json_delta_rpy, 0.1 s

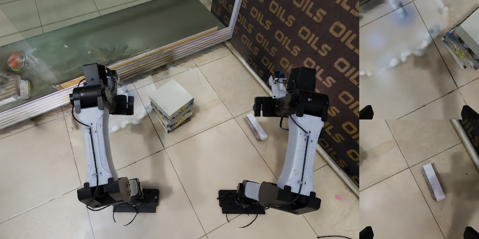R 277 -279 310, 49 -2 -87, 0 -100 2, 95. L 281 274 296, 44 0 -90, 0 -100 -1, 95. Camera -112 46 927, 48 0 -88, 1 -100 1

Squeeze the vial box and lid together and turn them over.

{"right": {"position": {"x": 6.7, "y": 7.7, "z": -5.0}, "rotation": {"roll": 2.6, "pitch": -1.2, "yaw": -0.9}}, "left": {"position": {"x": 8.4, "y": -1.8, "z": -4.7}, "rotation": {"roll": -1.9, "pitch": 0.8, "yaw": 0.5}, "grip": 0.57}}
